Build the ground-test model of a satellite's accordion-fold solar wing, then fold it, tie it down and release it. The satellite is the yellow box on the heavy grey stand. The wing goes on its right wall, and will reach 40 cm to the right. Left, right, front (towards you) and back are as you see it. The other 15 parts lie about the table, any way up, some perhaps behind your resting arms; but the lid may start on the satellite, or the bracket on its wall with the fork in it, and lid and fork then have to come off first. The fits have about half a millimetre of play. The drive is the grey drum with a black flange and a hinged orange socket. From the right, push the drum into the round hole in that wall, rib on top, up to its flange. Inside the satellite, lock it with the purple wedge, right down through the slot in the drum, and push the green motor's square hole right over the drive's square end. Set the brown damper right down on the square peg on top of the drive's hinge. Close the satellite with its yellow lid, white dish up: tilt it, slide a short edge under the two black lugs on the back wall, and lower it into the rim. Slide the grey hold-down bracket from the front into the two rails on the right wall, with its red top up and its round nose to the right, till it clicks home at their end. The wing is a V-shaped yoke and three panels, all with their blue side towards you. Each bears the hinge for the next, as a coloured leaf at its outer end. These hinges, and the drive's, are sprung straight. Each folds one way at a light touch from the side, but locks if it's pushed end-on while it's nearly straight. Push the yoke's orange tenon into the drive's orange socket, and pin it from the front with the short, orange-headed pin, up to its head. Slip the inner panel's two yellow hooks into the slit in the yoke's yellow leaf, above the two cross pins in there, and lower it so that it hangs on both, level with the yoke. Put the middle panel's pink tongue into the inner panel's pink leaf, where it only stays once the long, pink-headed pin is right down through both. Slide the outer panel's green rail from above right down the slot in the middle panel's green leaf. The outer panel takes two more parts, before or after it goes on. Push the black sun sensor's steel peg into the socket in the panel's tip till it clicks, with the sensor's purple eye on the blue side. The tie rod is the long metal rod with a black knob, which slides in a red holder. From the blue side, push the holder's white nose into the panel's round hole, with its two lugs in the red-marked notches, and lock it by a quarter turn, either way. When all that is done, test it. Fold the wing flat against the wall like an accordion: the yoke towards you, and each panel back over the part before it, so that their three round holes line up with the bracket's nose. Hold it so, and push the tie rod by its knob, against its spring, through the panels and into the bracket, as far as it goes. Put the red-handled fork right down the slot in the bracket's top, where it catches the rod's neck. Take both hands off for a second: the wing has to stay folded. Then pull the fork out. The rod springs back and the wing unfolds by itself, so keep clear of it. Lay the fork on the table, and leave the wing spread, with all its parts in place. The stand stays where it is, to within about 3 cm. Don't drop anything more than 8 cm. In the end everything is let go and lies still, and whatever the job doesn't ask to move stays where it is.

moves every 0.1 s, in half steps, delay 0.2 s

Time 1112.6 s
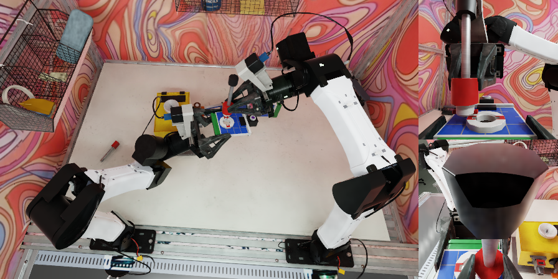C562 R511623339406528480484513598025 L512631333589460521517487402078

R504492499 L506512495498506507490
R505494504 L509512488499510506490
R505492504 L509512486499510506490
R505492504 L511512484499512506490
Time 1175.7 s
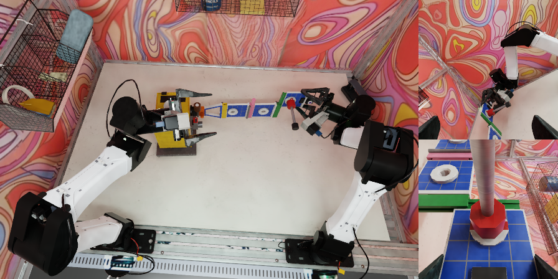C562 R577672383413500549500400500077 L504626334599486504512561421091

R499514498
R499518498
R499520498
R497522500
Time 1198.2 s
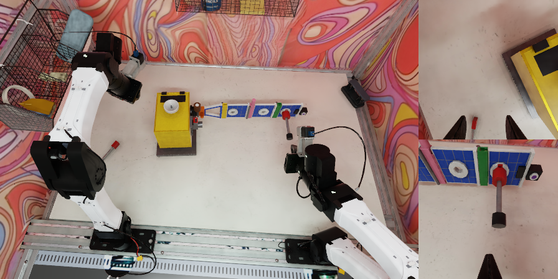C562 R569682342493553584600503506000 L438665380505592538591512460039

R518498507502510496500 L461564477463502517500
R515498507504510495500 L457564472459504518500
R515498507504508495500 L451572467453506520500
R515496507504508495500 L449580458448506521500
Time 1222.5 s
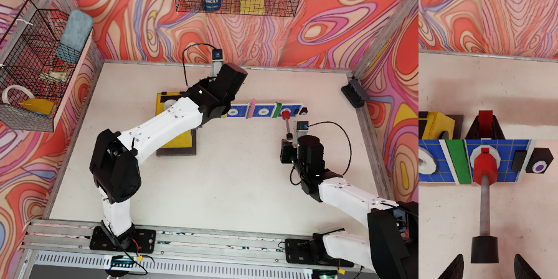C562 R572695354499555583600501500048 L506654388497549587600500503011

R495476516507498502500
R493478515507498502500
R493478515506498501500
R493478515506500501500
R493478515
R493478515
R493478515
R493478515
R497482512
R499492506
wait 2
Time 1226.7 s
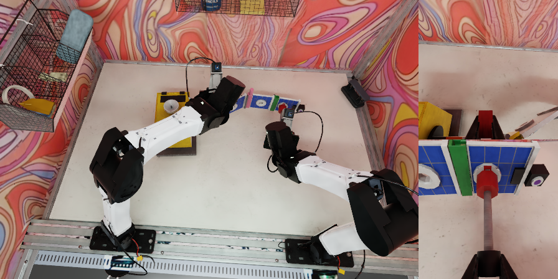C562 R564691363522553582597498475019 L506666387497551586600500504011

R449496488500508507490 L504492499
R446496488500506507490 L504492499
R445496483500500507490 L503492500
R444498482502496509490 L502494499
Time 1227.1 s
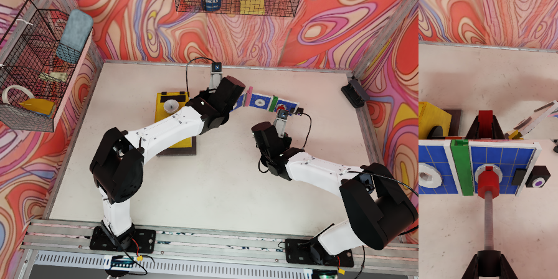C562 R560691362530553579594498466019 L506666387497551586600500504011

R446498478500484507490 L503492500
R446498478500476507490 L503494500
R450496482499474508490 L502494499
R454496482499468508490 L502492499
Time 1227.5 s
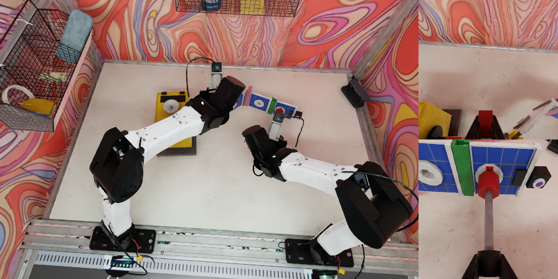C562 R557691359533552579593497463019 L506666387497550586600500504011

R454496482499460508490 L502494499
R453498483498450507490 L502494499
R447496489498444507490 L502494499
R444496499498438507490 L502494499
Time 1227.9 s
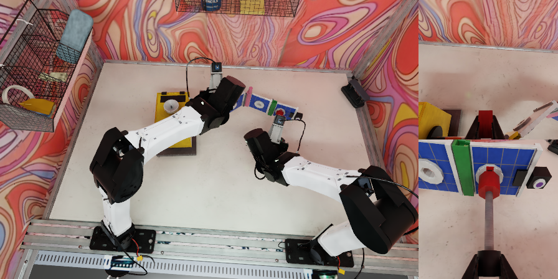C562 R558691357531551580594497465019 L506666387497550586600500504011

R441496504496434508490 L502494499
R437496509496430508490 L502494499
R433498510497428510490 L502494499
R426498505497432510490 L502494499
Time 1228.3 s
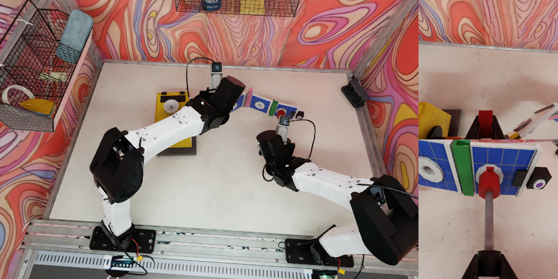C562 R561691357523552582597496475019 L506666387497550586600500504011

R419500498497440510490 L500494500
R414500491497446510490 L500494500
R412500488497448510490 L500494500
R413500487497450510490 L500496500
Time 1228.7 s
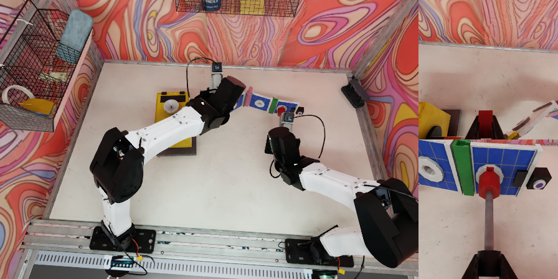C562 R563690360517552584598496483019 L506666387497550586600500503011

R413500487497450510490 L500494500
R414500488497450510490 L500494500
R416500487497452512490 L500494500
R416500487497452512490 L500496500
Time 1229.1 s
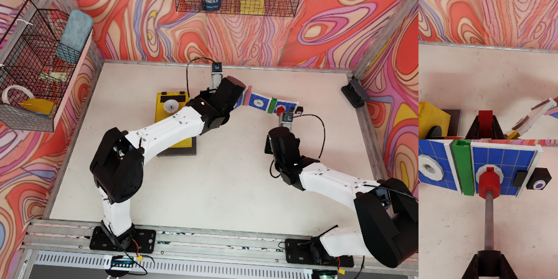C562 R563690360516552584599496484019 L506666387497550586600500503011

R418500486498454511490 L500494500
R421500487497454510490 L500494500
R422500485497456510490 L500494500
R422502485497456510490 L500494500
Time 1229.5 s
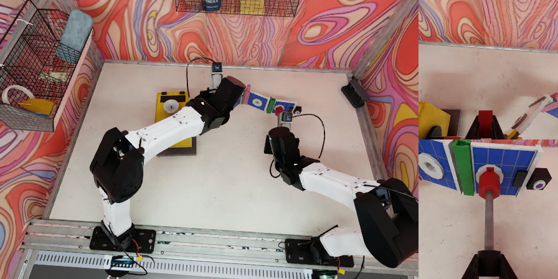C562 R562690360514552584599496486019 L506666387497550586600500503011

R425500486497458510490 L500494500
R427500485497460510490 L500496500
R428500486497460510490 L500496500
R429500485497460510490 L500496500
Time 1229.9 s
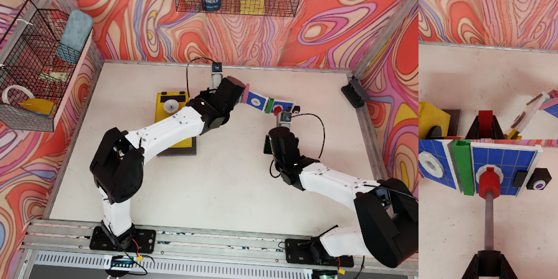C562 R561690360512553584599496488019 L506666387497550586600500503011

R429500485497462510490 L500494500
R432500485497462510490 L500496500
R432500485499462508490 L500494500
R434500484499464508490 L500496500
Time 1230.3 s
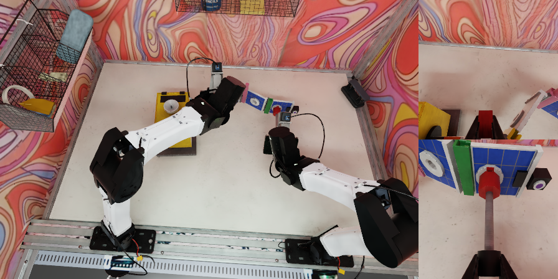C562 R561691360511553584599497489019 L506666387497550586600500503011

R435500486499464508490 L498496501
R437500485499464508490 L498496501
R437500485499466508490 L498496501
R438500486499466508490 L498496501
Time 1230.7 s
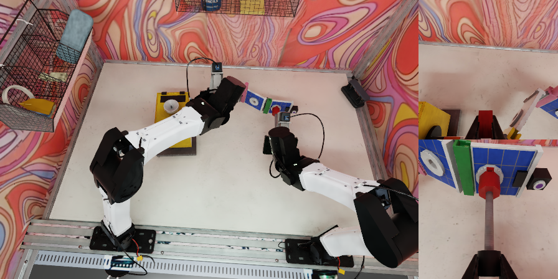C562 R560691360510553584599497490019 L506666387497550586600500503011

R439500485499466508490 L498496501
R439500485499466508490 L500496500
R439500485499468508490 L500496500
R441500484499468508490 L500496500
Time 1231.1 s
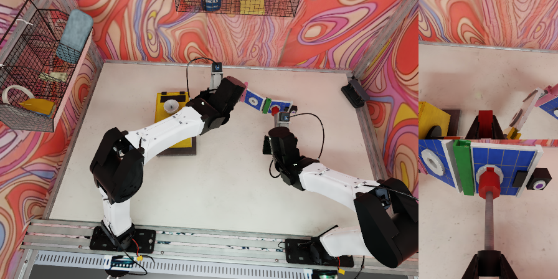C562 R560691360509553584600497491019 L506666387497550586600500503011

R442500486499468508490 L498496501
R442500486499468508490 L498496501
R442500486499468508490 L500496500
R442500486499468508490 L500496500
R445500486499468508490 L500496500
R446500488499470508490 L500496500
R450500490497472510490 L498496501
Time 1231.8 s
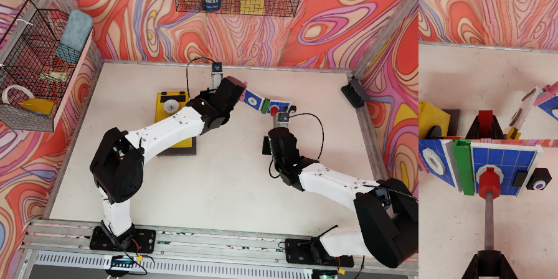C562 R559691360508553585600497493019 L506666387497550586600500503011

R454500492497476510490 L500496500
R460500492497478510490 L500496500
R462500493498480507490 L498496501
R465500493498482507490 L500496500
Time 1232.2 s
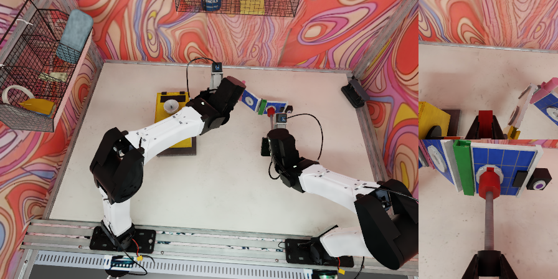C562 R557691359504553585600497497019 L506666387497550586600500503011

R468500494498484507490 L498496501
R477500499498476507490 L500496490
R484498505498468507490 L501494482
R488500501498462507490 L502496476
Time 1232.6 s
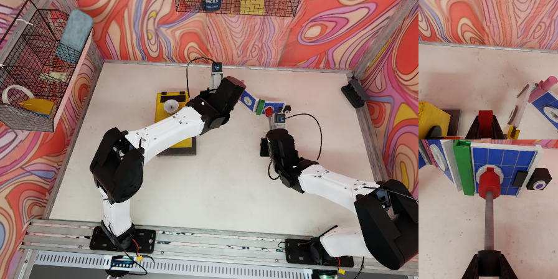C562 R556691359502553585600497499019 L506666387497550586600500503011

R488500494498462507490 L501496477
R483500483499464506490 L498496477
R478500474498466507490 L498498474
R471502464498468507490 L496500468
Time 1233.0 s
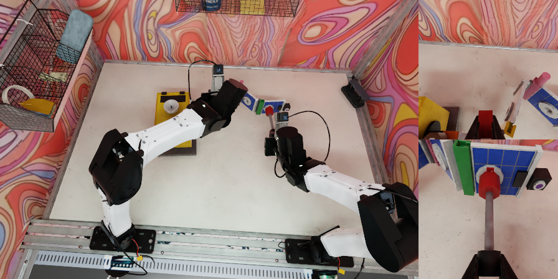C562 R558690360495553584600497508019 L507665385498550587600499503011

R466502458498470507490 L495502466
R464502454498472507490 L494502465
R463502453496474508490 L491502464
R458502454496474508490 L487502465
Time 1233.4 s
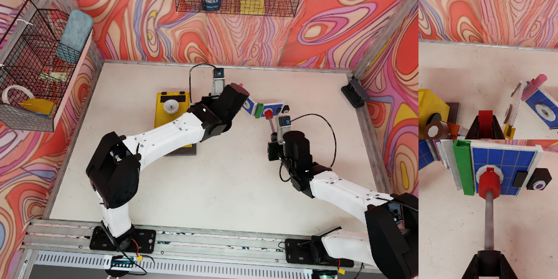C562 R558690356489553584599497515019 L508665381498549587600499503011

R458504454496474508490 L482504466
R459504458496474508490 L481504467
R462504461496474508490 L480506470
R462502466496472508490 L480506470
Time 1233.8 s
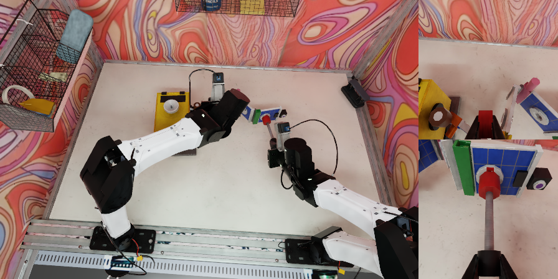C562 R556690350484553583598497521019 L507664376499549587600498503011

R463504467496472508490 L479508471
R463502467496474508490 L476506471
R462502468495476506490 L474506472
R462502468496476505490 L471506474
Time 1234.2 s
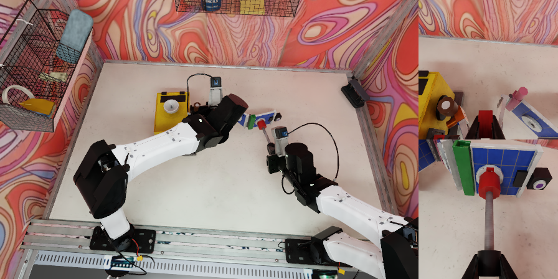C562 R553690346477553581596497529019 L506664372499549587600498503011

R460502470496476505490 L471508474
R459502471496476505490 L475508476
R457500472496474505490 L476506478
R458502476496472505490 L479506481
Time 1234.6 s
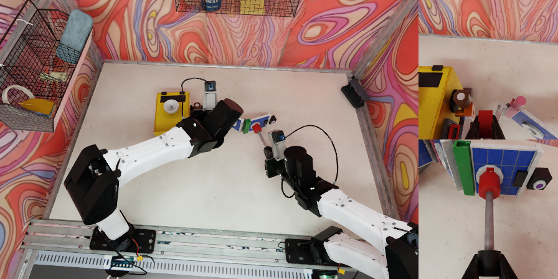C562 R550691343472554580594498535019 L501664369496548587600500505011

R457502479496468505490 L479506485497502500490
R455502483496464508490 L482508489
R453502487495460506490 L481508491
R458502496495456506490 L487508492
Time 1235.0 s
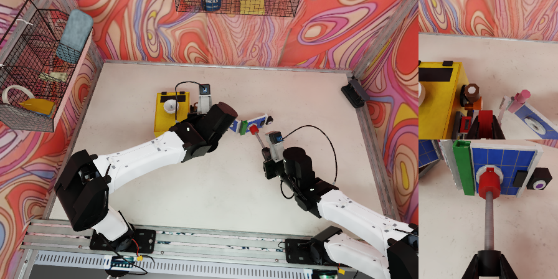C562 R548690342469553578592497539019 L497664366496548587600500505011

R460500502495452506490 L492506496
R463500510496446505490 L498496497
R464500512496442505490 L499488498
R463500510496440505490 L500474497
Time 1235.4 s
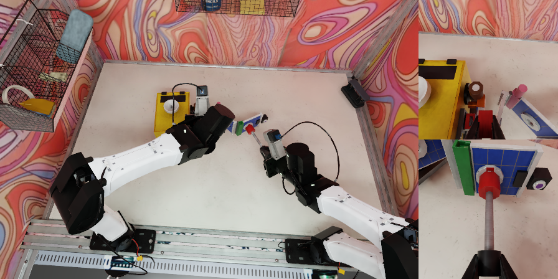C562 R547690344460554575587497549019 L496664365496548588600499505011

R462500506496438505490 L502460496
R460500502494438505490 L497456500
R460502500492438506490 L488460501
R458504496492438506490 L477474509
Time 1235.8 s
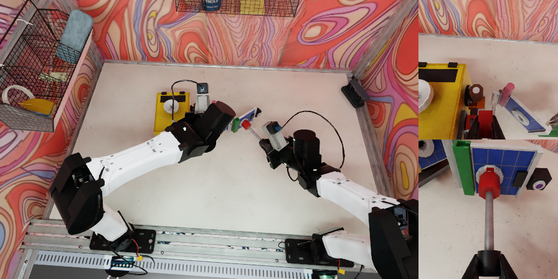C562 R546690351449554567578496563019 L496661365496548587600500505011

R457504492492440509490 L468488514495504504490
R457504489492440509490 L461498518494502505490
R457504485490442510490 L465506516492504506490
R455504483488444511490 L479518508492506506490
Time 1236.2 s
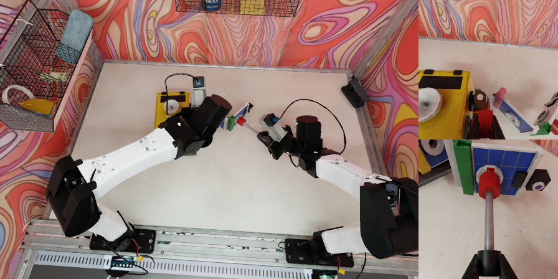C562 R545690357439555557565493576019 L493656367496548588600498505011

R457504482487446512490 L488528501494506505490
R460504482484450512490 L496526498494506505490
R463506483484452512490 L497518500497504502490
R467506482484456512490 L498508501
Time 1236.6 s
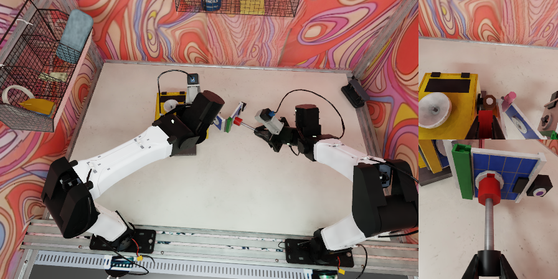C562 R542690362430555545549492587019 L490657368496549587600500505011

R471506484484460512490 L498508501
R475506483481464511490 L498508501
R478506487481468511490 L497508500
R479506485480470510490 L497508500
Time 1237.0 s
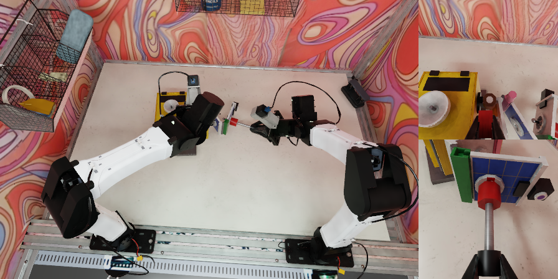C562 R538690364423555532532491594019 L490658368496549587600500505011

R481506487482472509490 L496508501
R481506487482474509490 L496508501
R479506485480476507490 L497508500
R481506484480480507490 L496508501
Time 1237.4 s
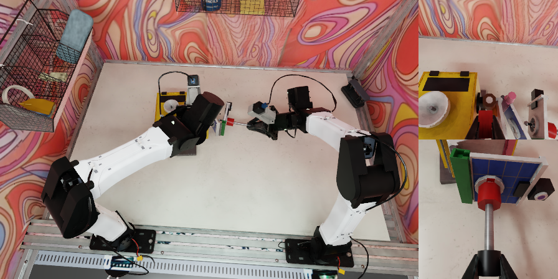C562 R535690367419555521519491598019 L490658368496549587600500505011

R482506486480482507490 L496508501
R482506486480484507490 L496508501
R482506489480484507490 L496508501
R483506487480486507490 L497508500
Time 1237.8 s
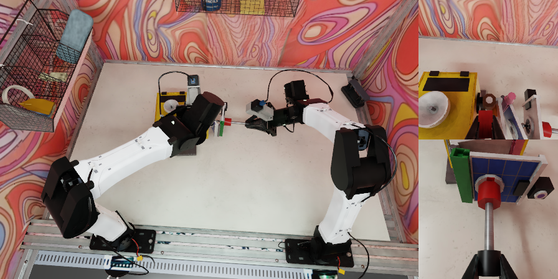C562 R534689368418556513510492599019 L490658368496549587600500505011

R484506489479488505490 L496506501
R486506488479490505490 L497504500
R486506488481490504490
R489506488481492504490
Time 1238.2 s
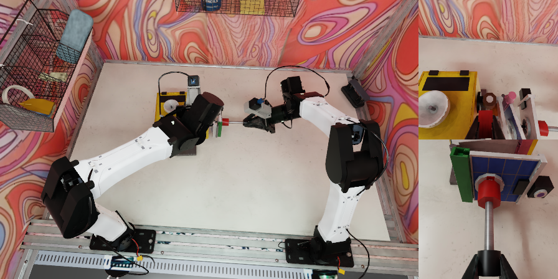C562 R532689369417555506502492600019 L490659368496550587600500504011

R489506488481494504490
R493508488479496505490
R493508488479500505490
R496508488479502505490
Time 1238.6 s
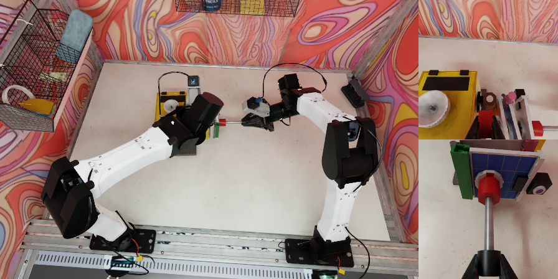C562 R531689370417556502497492600019 L490659368496550587600500504011

R496508488481502504490
R496508488481502504490
R496508488481502504490
R496508488481502504490
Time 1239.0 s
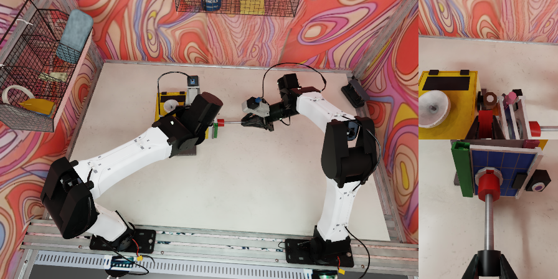C562 R531689369417556501496492600019 L490659368497550586600500504011

R496508488481502504490
R497506490481502504490
R498506491485502503490
R500504493488502501490
R501504494491502502490
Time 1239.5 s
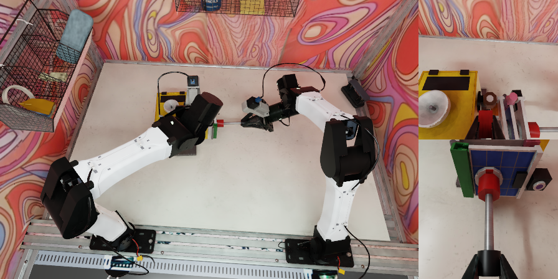C562 R530690369416554499496496600019 L490659368497550586600500504011

R501502494493502500490
R499502496493502500490
R500502497493502500490
R500502497494502502490
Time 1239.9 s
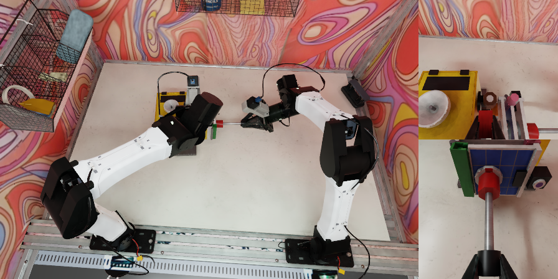C562 R530690368416554498496498600019 L490659368497550586600500504011

R500502497494502502490
R500504497494502502490
R500502497494502502490
R500502497494502502490
R500502497494502502490
R500504497494502502490
R493500498497500502506
R486496498500500503500
R480496497
R473496497
R469496495500500503500
R466496495497500502500
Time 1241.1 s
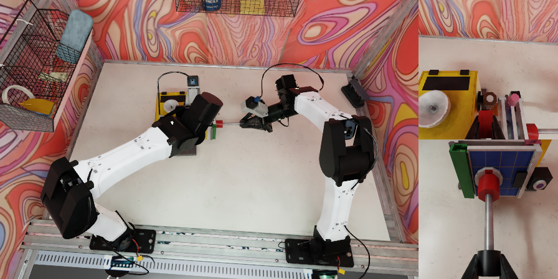C562 R529690368416554498496499600020 L490659368497550586600500504011

R464494494
R462494496
R459494495498500504500
R459494495
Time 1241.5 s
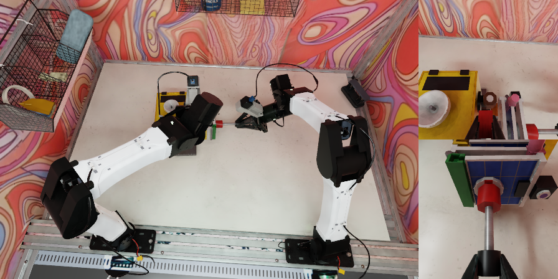C562 R524690368416554497497500600020 L490659368497550586600500504011

R459494495501498504500
R459494495
R462492496502498506500
R458492496505496506500
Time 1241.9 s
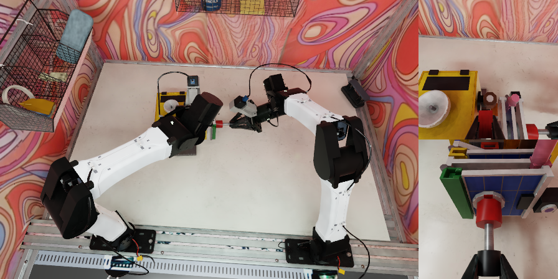C562 R520690368416554497497502600020 L490659368497550586600500504011

R454490494506494508500
R449486495507494510500
R459488495509494508500
R464488494509492508500
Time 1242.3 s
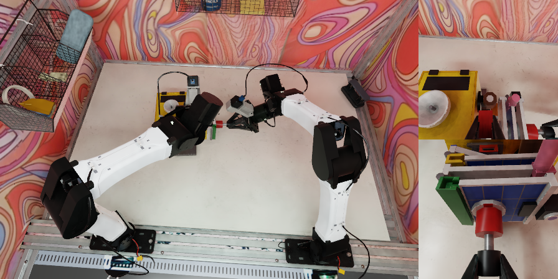C562 R517690368416554497498503600020 L490659368497550586600500504011

R472492496508494507500
R478496497505496504500
R479494498506496505500
R480492500505498506500
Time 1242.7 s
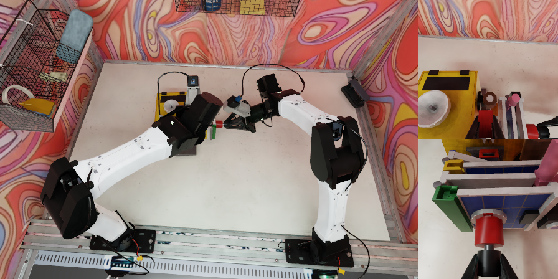C562 R515690368416554497498503600020 L490659368497550586600500504011

R479490498506496508500
R476486498507494510500
R476488498509494508500
R475490496508494507500
R475490496508494507500
R475490496508494507500
R475490496508494507500
R475490496508494507500
R475490496508494507500
R475490496508494507500
R475490496508494507500
R475490496508494507500
R475490496508494507500
R475490496508494507500
R475490496508494507500
R475490496508494507500
R475490496508494507500
R472488493509492508500
R472486489510488510500
R470490490508490507500
R468492491506492505500
R470490493506494505500
R472488496506494508500
R474486495507492510500
R474484492508490511500
R473484490510490510500
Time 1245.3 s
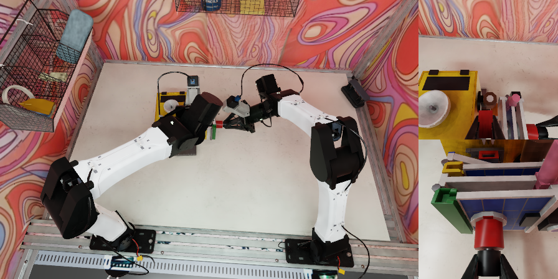C562 R514690367416554497498503600020 L490659368497550586600500504011

R470486490510488510500
R470486490509490508500
R471486491507490510500
R473486490507492510500
R473486490507490510500
R473486490509490508500
R473486490509490508500
R473486490507490510500
R473486490507492510500
R473486490507492510500
R473486490509490508500
R473486490509490508500
R473486490507490510500
R473486490507492510500
R473486490507490510500
R473486490507490510500
R474486492509490508500 L500502500
R473486490507490510500 L502506499
R474486492507492510500 L502508499
R474486492507492510500 L502510499
R473486490507490510500 L503508500
R474486489507490510500 L504506502
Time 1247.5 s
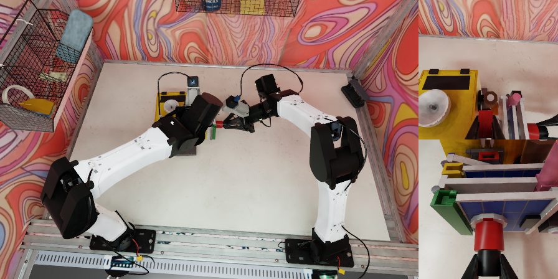C562 R514690367416554497498503600020 L489660368496551586600501504011

R474486489507490510500 L504504502
R474486492507490510500 L504504502
R474486492507492510500 L504504502
R473486490507492510500 L504504502
